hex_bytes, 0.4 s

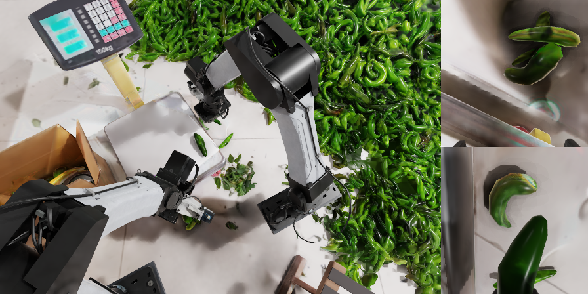R -35 720 402, -8 99 9, 79 1 61, 19. L -126 708 118, 2 99 10, -46 10 -88, 68. Camera 830, -1 93 38, 100 1 0

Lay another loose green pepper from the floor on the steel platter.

8E057C7207837F4A49D9E87783886D7D878CA52449
